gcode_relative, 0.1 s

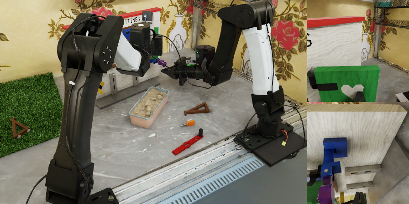R 427 -175 85, 80 57 -18, -14 -10 -98, 0. L 433 -124 232, 77 -63 1, -63 -77 1, 0. Camera -355 291 545, 73 -39 -56, -47 -88 0

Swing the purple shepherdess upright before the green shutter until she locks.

T1 G91 G1 X-0.2 Y0.4 Z-1.0 A-0.1 B0.2 C0.0 S0.0
T2 G91 G1 X5.8 Y-3.6 Z0.2
